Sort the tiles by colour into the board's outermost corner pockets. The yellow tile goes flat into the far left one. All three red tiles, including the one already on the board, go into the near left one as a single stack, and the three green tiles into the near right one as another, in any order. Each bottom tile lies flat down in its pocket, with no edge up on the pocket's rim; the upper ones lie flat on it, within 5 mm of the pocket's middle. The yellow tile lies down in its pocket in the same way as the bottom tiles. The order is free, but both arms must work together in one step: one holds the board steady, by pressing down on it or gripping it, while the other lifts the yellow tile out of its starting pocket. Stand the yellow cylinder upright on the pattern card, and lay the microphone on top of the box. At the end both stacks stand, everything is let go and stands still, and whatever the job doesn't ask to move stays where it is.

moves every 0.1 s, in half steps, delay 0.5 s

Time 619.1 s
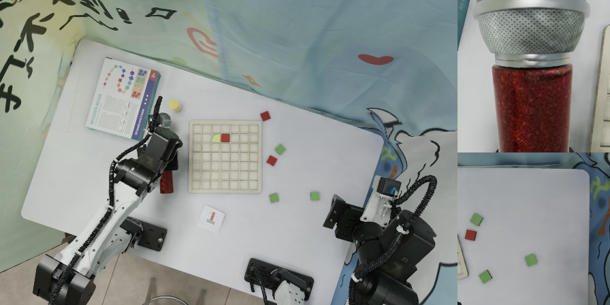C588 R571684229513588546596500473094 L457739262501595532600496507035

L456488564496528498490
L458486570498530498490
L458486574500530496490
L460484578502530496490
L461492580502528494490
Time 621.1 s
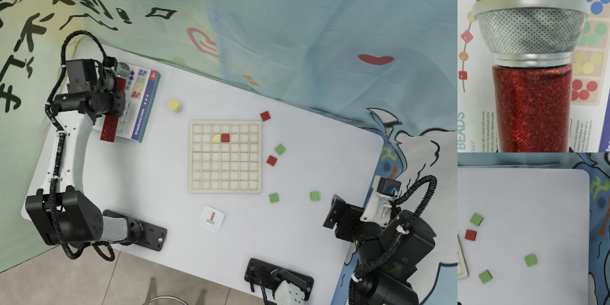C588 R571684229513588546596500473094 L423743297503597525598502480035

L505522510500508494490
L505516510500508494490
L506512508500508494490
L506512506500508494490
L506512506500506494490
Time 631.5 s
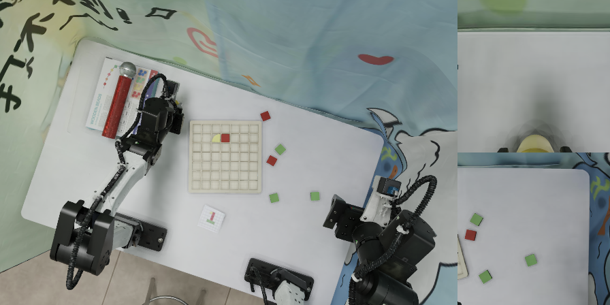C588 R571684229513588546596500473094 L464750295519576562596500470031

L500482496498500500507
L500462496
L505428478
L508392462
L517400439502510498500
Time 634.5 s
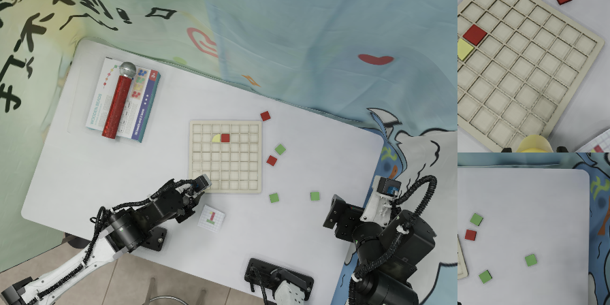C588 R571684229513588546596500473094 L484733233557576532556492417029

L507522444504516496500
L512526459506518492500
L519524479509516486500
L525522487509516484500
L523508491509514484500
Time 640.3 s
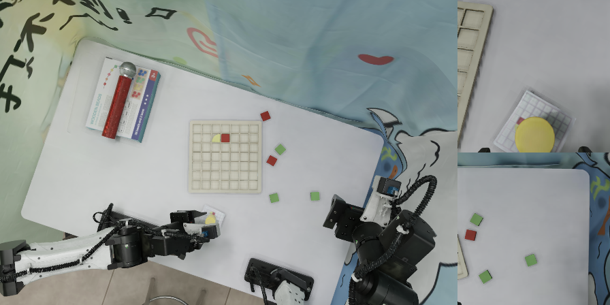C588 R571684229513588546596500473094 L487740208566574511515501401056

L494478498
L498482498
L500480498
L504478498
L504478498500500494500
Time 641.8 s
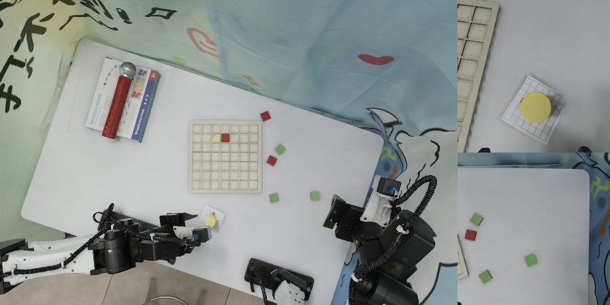C588 R571684229513588546596500473094 L482735207564576511516500401056

R467524514502472498500 L538492570503524512494
R461528514500466500500 L538490572505524510494
R455528515502462502500 L536492576505522512494
R453528515502460502500 L534498580505522514494
R453532515502458504500 L529500582503520514500
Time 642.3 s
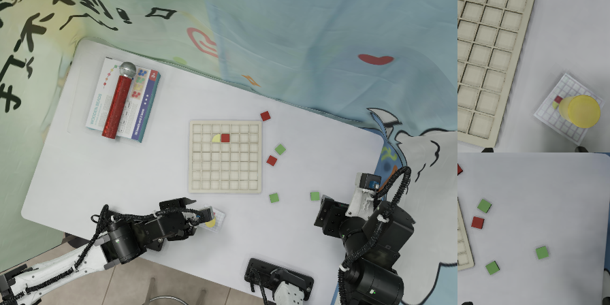C588 R565693229507591541598502479080 L482736221554583514524500403050

R453532515504458506500 L524504579501518518500
R453534517504458506500 L518510577497516520500
R451536517504458508500 L512514573495516524500
R449536519504458508500 L506518572494514528500
R449538519504458508500 L502532568494512532500
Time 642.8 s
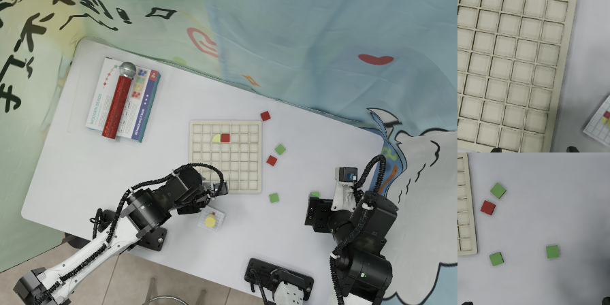C588 R558701230498593537600503498080 L489734238544589512518504402040

R447542519503456510500 L500544568492512534500
R449542517501458510500 L494552562492510534500
R445548519503454512500 L493570552490510537500
R437554520505448514500 L494582542490510541500
R431560520505444516500 L493586526487510545500
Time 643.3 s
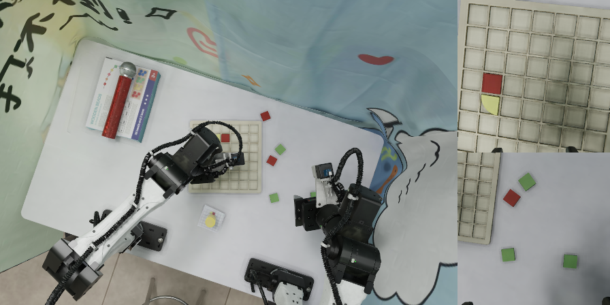C588 R551708232487593535598506520080 L495733256536593511512507401040

R429560520507442518500 L489586513487510547500
R429558522511442521500 L486574499490512537500
R427558520513442521500 L486566491490514529500
R429560520515442523500 L483556487491512522500
R429560520515442523500 L484552491491508518500
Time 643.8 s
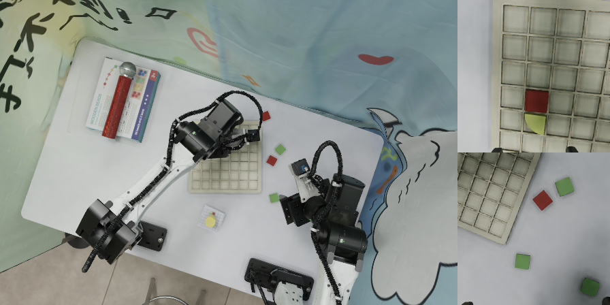C588 R542718234473592528589512545080 L500742271520598509508508401040

R437560522517442525500 L487544489491508514500
R443560523519444525500 L489536487491508512500
R451554521520444527500 L489532487493508510500
R457550518520444529500 L489530487493506510500
R461542514522444531500 L489530487493506510500
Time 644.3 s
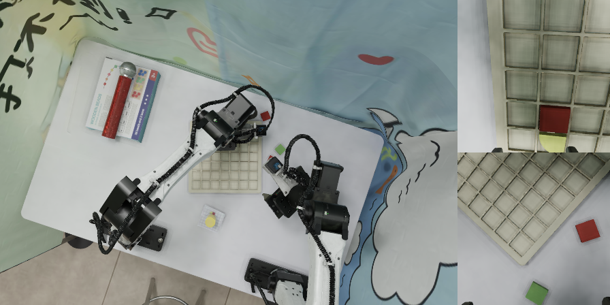C588 R532730237457588519568518571080 L501749273508599508504507400040

R467534512522446531500 L489530487491506510500
R473522514526448534500 L491528487493506510500
R479512519528450534500 L491522489494504508500
R483500513522464529500 L492512492496502504500
R484498503519470523500 L494504494
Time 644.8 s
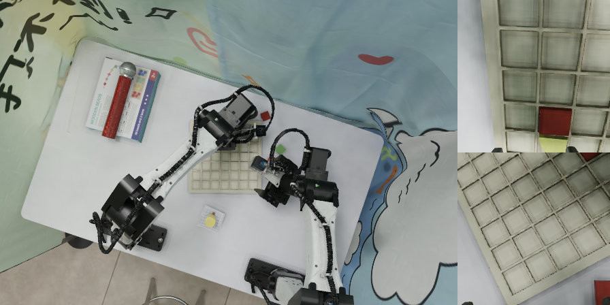C588 R526744241442581510540518590080 L500750273507600507503507400040

R482496495515474519500 L494504494
R484500495515476515500 L494504494
R486504495511480515500 L494504494
R486506495505486512500 L494504494
R486508499501492512500 L494502494
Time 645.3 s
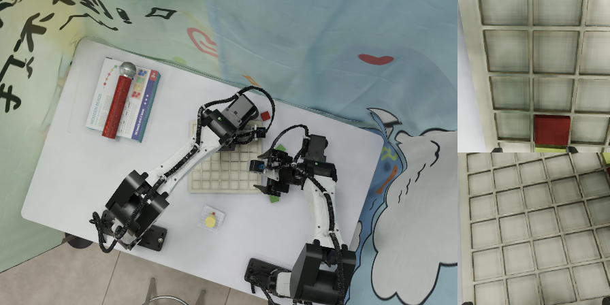C588 R524750245432573504512506599080 L500754272504600505500505400040

R488506501499496512500 L494502494
R488500501497498512500 L496500496
R488496499497500512500
R488494499497500512500
R488494499497500512500
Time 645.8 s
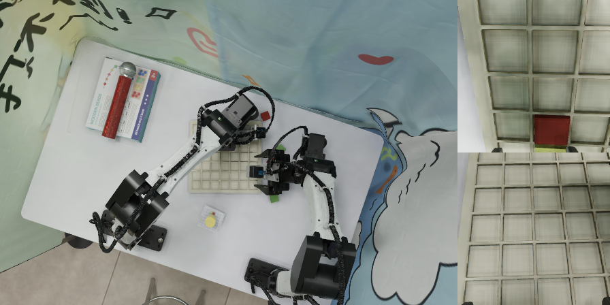C588 R523752245430571502501498600080 L500754272504600505500505400040

R488494497495500512500
R488494497495500510500
R492494496496500506500
R494494494
R498496492
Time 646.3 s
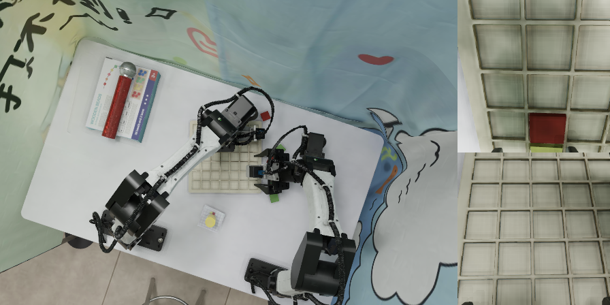C588 R523753246429571503501497600080 L499754271503600504500504400040

R498498492
R500500492
R500500494
hold
hold
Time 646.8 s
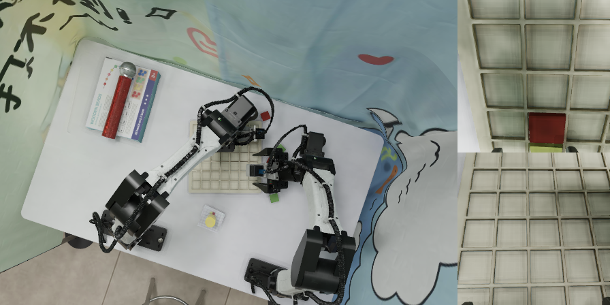C588 R522753246427568503501497600080 L499754271503600504500504400040

hold
hold
hold
R500510500 L500506496498500502500
R500518500 L498514492
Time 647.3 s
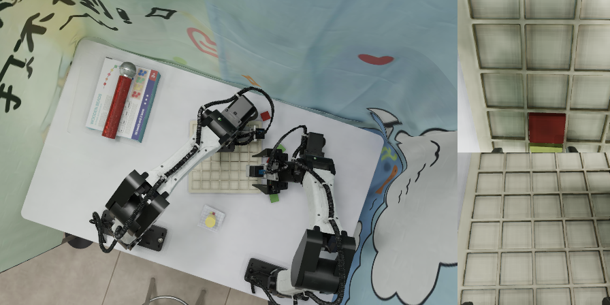C588 R522752245426568501501499600080 L499754271503600504500504400040

R500524500 L499518490496500504500
R500528500 L497522490496500504500
R502524502 L500518492
R502526504 L500522492
R502528502 L500522494496500504500
R502532502 L500524494
R502528500 L502522494
R500524500 L502518496
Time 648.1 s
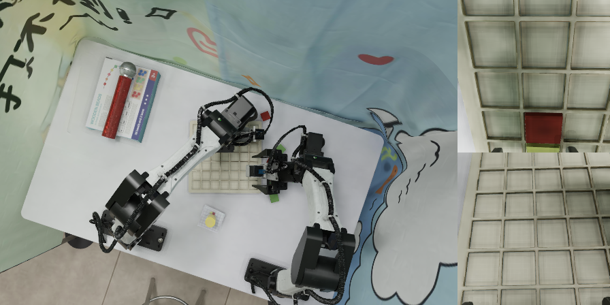C588 R522754245426567500501501600080 L498755271502600503500503400040

R500520498 L502516496
R500518498 L504516496
R502518498 L502516496
R500518498 L504516496
R500514498 L504514496
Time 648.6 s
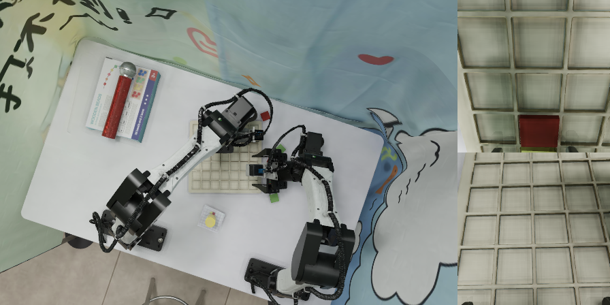C588 R522756245426567500501500600080 L498756270502600502500502400040

R502512500 L504508498
R504512500 L504502502
R506512500 L504500504
R506512500500498494500 L504500504
R506512500500498494500 L504500504
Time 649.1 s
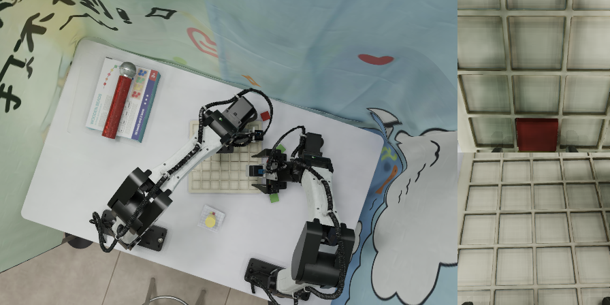C588 R521757245426567501501500600080 L498758269500600500500500400040

R506512500500498494500
R506512500500498494500
R506512500500498494500
R504510500
R504510500
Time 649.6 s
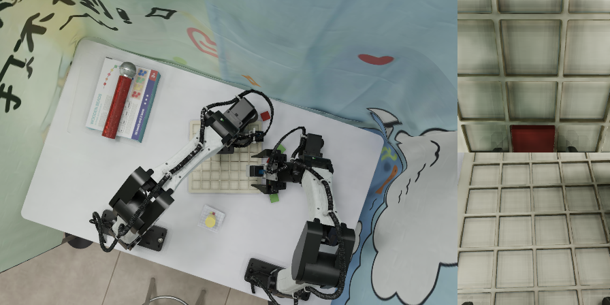C588 R521757245425566502502499600080 L498758269500600501500501400040

R504510500
R504510500
R504510500
R504510500
R504510500
R504510500
R504510500
R504510500 L500500500500500502495
R504510500 L500500500500500502495
R504510500 L500498500500500500492
R504510500 L500498500500500500492
R504510500 L500498500500500500492
R504510500 L500498502500500500492
R504510500 L498498502500500500495
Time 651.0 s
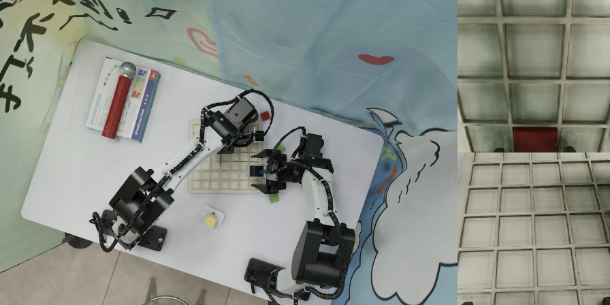C588 R521757245425566502502499600080 L498758270501600501500501400036

R504510500 L500498502500500500492
R504510500 L500498502500500500492
R504510500 L500498502500500500495
R504510500 L500498502500500500495
R504510500 L500498502500500500506
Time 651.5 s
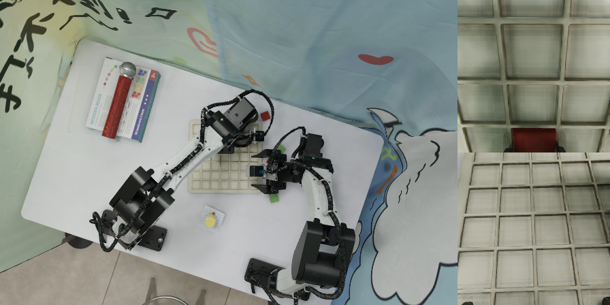C588 R521757245425566502502499600080 L499758269501600501500501400024

R504510500
R504510500
R504510500
R504510500
R504510500
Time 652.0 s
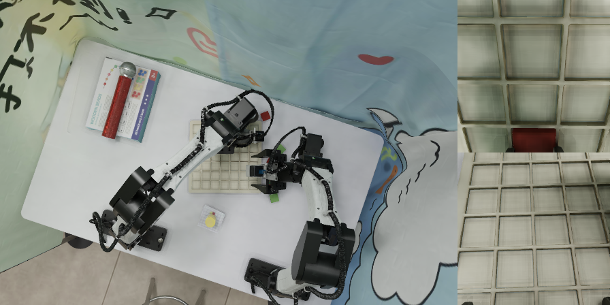C588 R521757245425566502502499600080 L499758269501600501500501400024

R504510500
R504510500
R504510500
R504510500
R504510500
R504510500
R504510500
R504510500 L498482500
R504510500 L498466500
R504510500 L498450498
R504510500 L498438498
R504510500 L491434487498484502500
R504510500 L487434479498468504500
R504510500 L474444458496454506500
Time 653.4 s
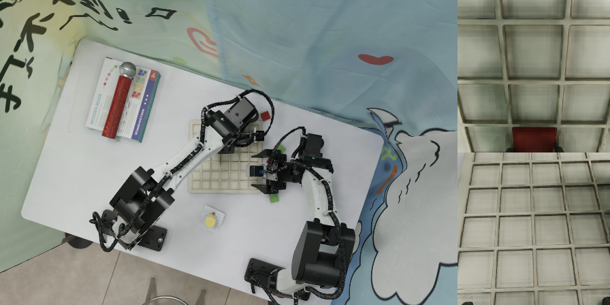C588 R521757245425566502502499600080 L499757270500600500500500400024

R504510500 L465450444496446506500
R504510500 L460454434498442504500
R504510500 L454466421498442506500
R504510500 L455476419496440508500
R504510500 L458482422496440508500
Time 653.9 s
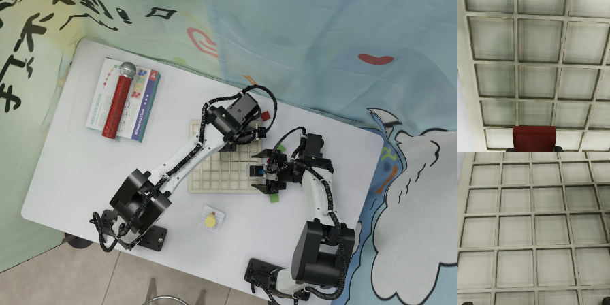C588 R521757245425566502502499600080 L498751269497600497511498401024

R504510500 L458486424496438508500
R504510500 L456484423498438508500
R504510500 L456484423498438508500
R504510500 L456484423499438510500
R504510500 L458486428499438510500
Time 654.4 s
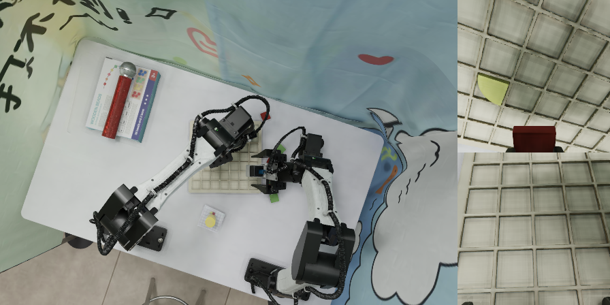C588 R521757245425566502502499600080 L491747257494600494543497410024

R504510500 L458490430499438512500
R504510500 L462492436499438512500
R504510500 L463496438499438514500
R504510500 L465500444499438514500
R504510500 L467504448499440514500
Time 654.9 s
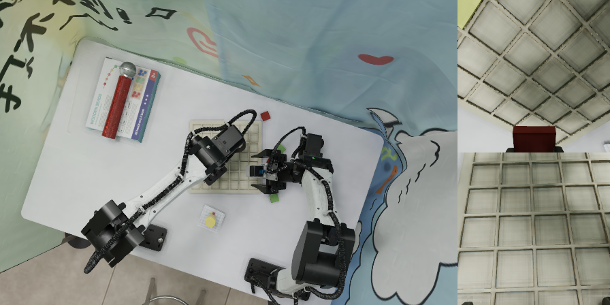C588 R521757245425566502502499600080 L485746245490599489572500431024

R504510500 L470508456499440516500
R504510500 L476512463501440516500
R504510500 L482516473503446514500
R504510500 L485518479503454512500
R504510500 L491520485506460508500
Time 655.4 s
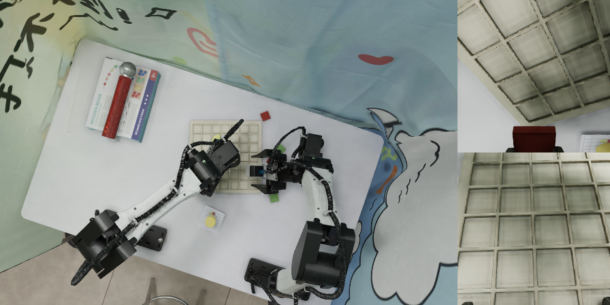C588 R521757245425566502502499600080 L480747236487598484592506460024

R504510500 L494522492506468506500
R504510500 L494526494504478504500
R504510500 L496528494502486504500
R504510500 L496530494502492502500
R504510500 L494524494
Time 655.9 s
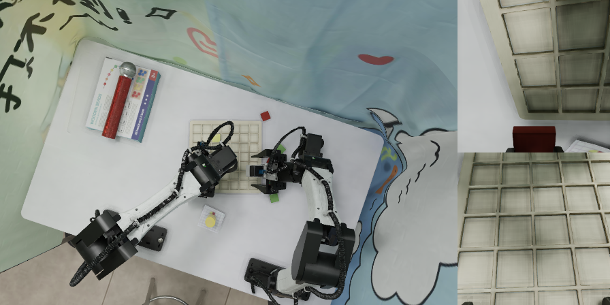C588 R521757245425566502502499600080 L478749233484597480598514490024

R504510500 L494518492
R504510500 L492512492
R504510500 L490512491
R504510500 L491512489
R504510500 L491512489
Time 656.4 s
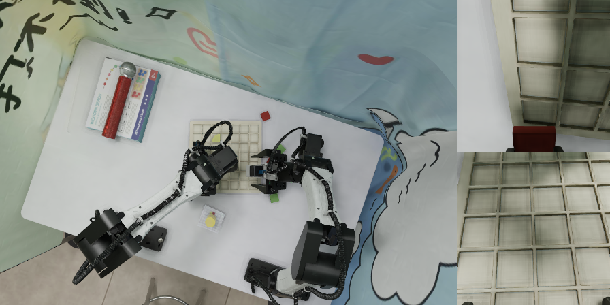C588 R521757245425566502502499600080 L479752234485597481599515499024

R504510500 L492508492
R504510500
R504510500
R504510500
R504510500
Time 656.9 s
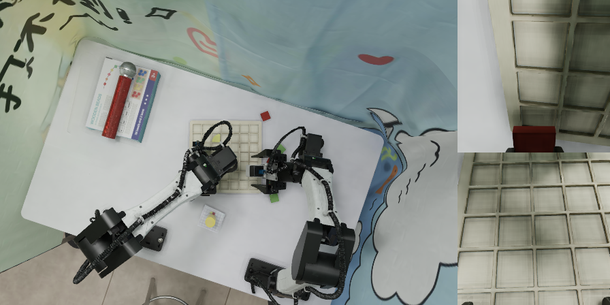C588 R521757245425566502502499600080 L478754233484597480599516499024

R504510500
R504510500
R504510500
R504510500 L500496502
R504510500 L500496502
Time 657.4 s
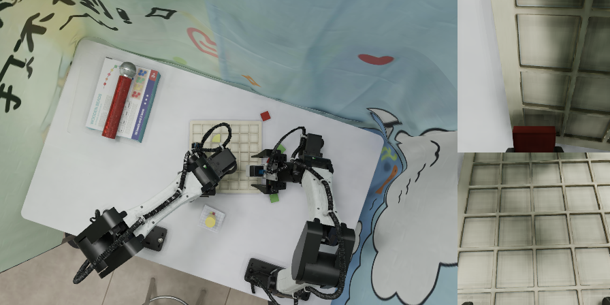C588 R521757245425566502502499600080 L478755232484597480599516500024

R504510500
R504510500 L500502500
R504510500 L500508500
R504510500 L500512500
R504510500 L502510502
R504510500 L504506502
R504510500 L504504502
R504510500 L502504502
R504510500 L502504502
R504510500 L502504502
R504510500 L502504500
R504510500
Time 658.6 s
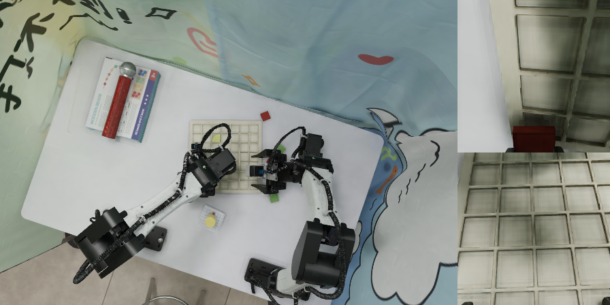C588 R521757245425566502502499600080 L478756232485597481599516500024

R504510500
R504510500
R504510500
R504510500
R504510500
R504510500
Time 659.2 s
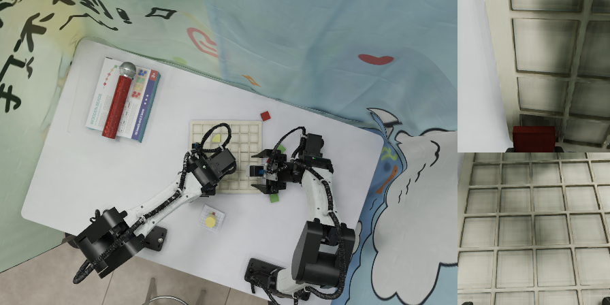C588 R521757245425566502502500600080 L478756233485597481599515500024

R504510500 L498506500
R504510500 L498508500
R504510500 L498508500
R504510500 L498506500
R504510500 L498504500
R504510500
R504510500
R504510500
R504510500
R504510500
R504510500
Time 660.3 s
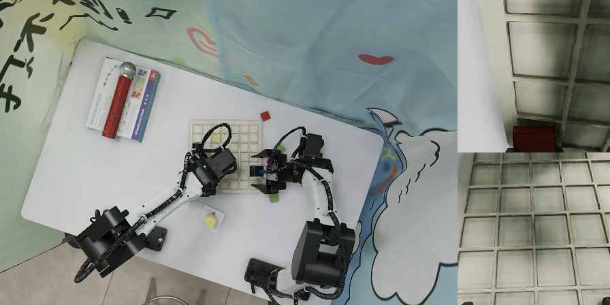C588 R521757245425566502502500600080 L478757232485597481599516500024

R504510500
R504510500
R504510500
R504510500
R504510500 L504500504
R504510500 L508502508504500498500
R504510500 L509500513504500496500
R504510500 L511500513506500494500
R504510500 L511500511504500496500
R504510500 L511500511504502496500
R504510500 L511500511504502496500
R504510500 L511500511504500496500
R504510500 L511500511504500496500
R504510500 L511500511504500496500
R504510500 L509500511504500496500
R504510500 L509500511504500496500
R504510500 L509500511504500496500
R504510500 L510500509504502496500
R504510500 L508498508
R504510500 L504498504
R504510500 L502498504
R504510500 L504498504
R504510500 L502498504
R504510500 L502498502
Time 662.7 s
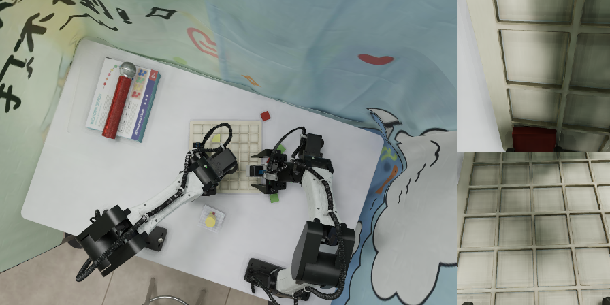C588 R521757245425566502502500600080 L479757233486597482599515500024

R504510500 L502498502
R504510500 L504498502
R504510500
R504510500 L502498502
R504510500
R504510500
R504510500
R504510500 L502498500502500498514
R504510500
R504510500 L500498500500498500496
R504510500 L488498491496498504492
R504510500 L483498487496498508495
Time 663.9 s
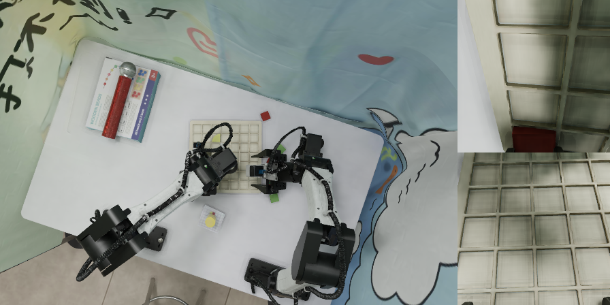C588 R521757245425566502502500600079 L479757233485597482599515499024

R504510500 L483498485496500508500
R504510500 L483498487496500508500
R504510500 L483498487496498506500
R504510500 L485496489496498506505
R504510500 L487494489496498504505
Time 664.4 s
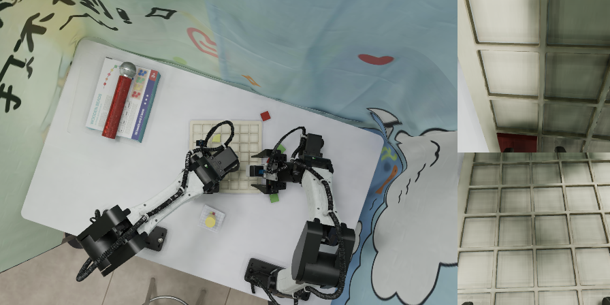C588 R521757245425566502502500600079 L482757235489598485599511499027

R504510500 L490476491498500504511
R504510500 L494456494498500502508
R504510500 L498458498
R504510500 L504466504
R504510500 L504480502
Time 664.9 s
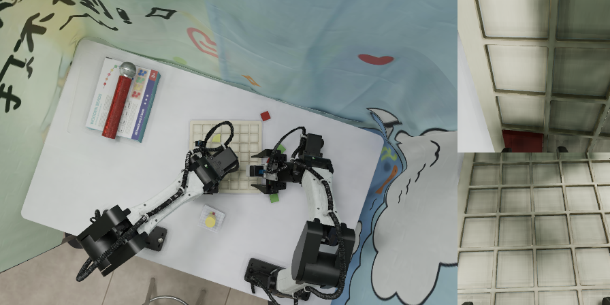C588 R521757245425566502502500600079 L480757234487598484599513499031

R504510500 L504488502
R504510500 L506488504
R504510500 L508488504
R504510500 L508490504
R504510500 L506492504
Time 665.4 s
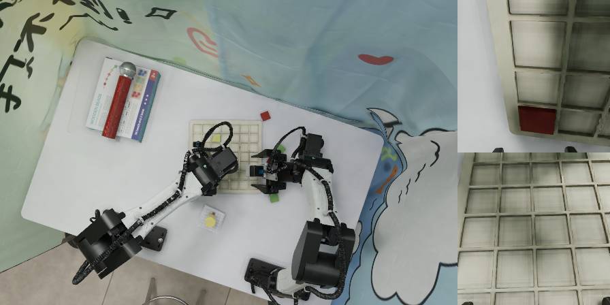C588 R521757245425566502502500600079 L479753233485597482599515499039

R504510500 L504496502
R504510500
R504510500
R504510500
R504510500
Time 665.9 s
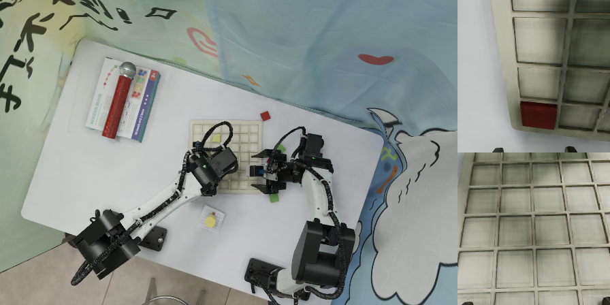C588 R521757245425566502502500600079 L479752234486597483599514499039

R504510500 L504484506
R504510500 L505468512
R504510500 L516468539504500496500
R504510500 L521476559508500494500
R504510500 L518490567508500494500
R504510500 L518504573508502496500
R504510500 L520518577506504500500
R504510500 L525524586506504498500
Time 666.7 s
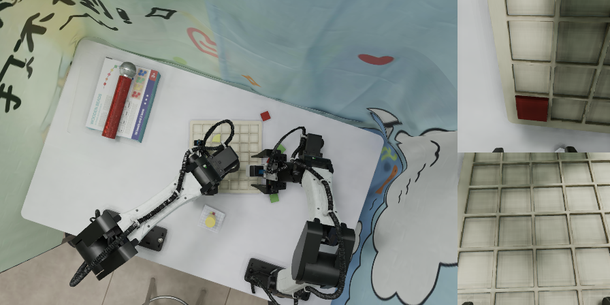C588 R521757245425566502502500600079 L482748236488598484599512499039

R504510500 L518524563506504500500
R504510500 L520526565508504496500
R504510500 L524530569512504495500
R504510500 L530530574512504493500
R504510500 L528538572515502491500
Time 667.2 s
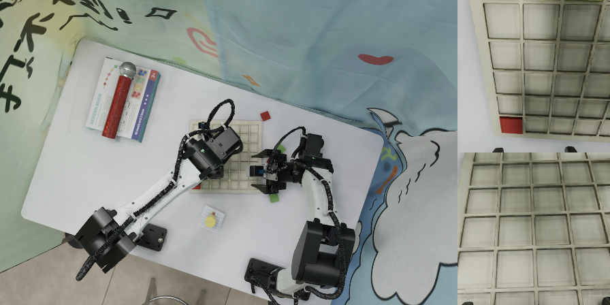C588 R521757245425566502502500600079 L487743250495599491600505502039

R504510500 L527542562517504491500
R504510500 L525544557517504491500
R504510500 L521542545512502493500
R504510500 L516548537508502496500
R504510500 L510552529
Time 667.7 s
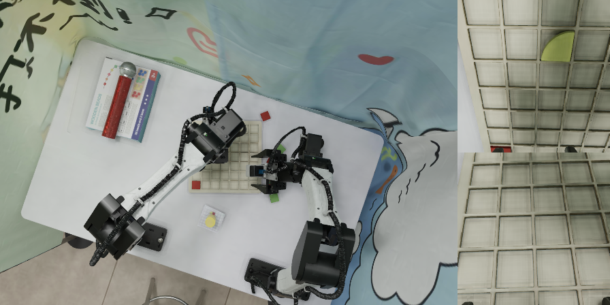C588 R521757245425566502502500600079 L490744260498600496600502501039

R504510500 L509556527
R504510500 L505556524
R504510500 L503556520
R504510500 L501556518
R504510500 L501558516
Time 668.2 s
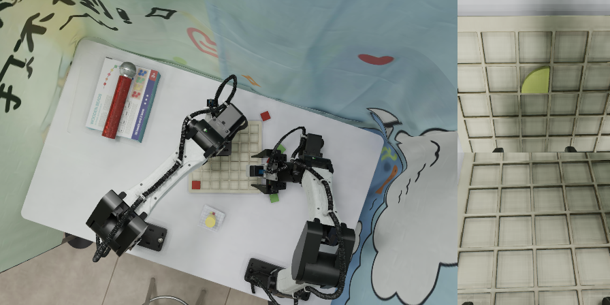C588 R521757245425566502502500600079 L494746265503600502600497500039

R504510500 L497554514
R504510500 L497550512
R504510500 L495546512
R504510500 L495544512
R504510500 L495544510
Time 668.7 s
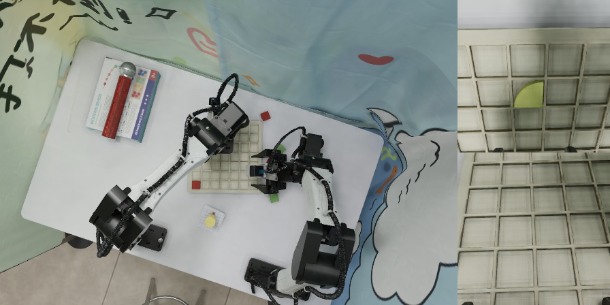C588 R521757245425566502502500600079 L495748266503600502600497500039

R504510500 L493544510
R504510500 L496538508
R504510500 L500520508
R504510500 L504504508
R504510500 L504498504
